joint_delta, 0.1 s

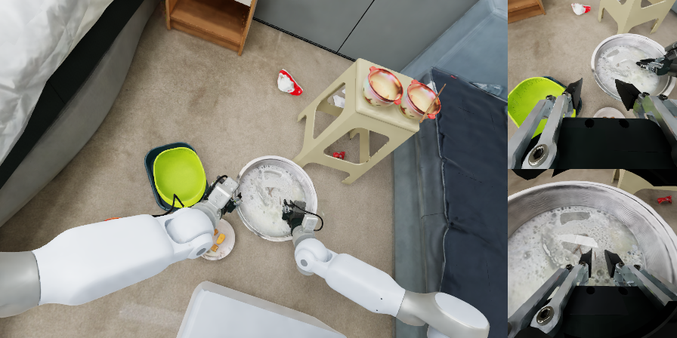R joints -12 73 -77 71 90 8 43, 560 11 97, 72 18 -67, 25 -97 1, 25. L joints 10 -14 64 -116 -81 8 -27, 465 255 273, 68 -22 -70, -30 -95 0, 60. Camera 194 302 1025, 43 -11 -90, 29 -92 26

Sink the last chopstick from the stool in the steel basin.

R541461516598517472552501 L500500500500500500500501
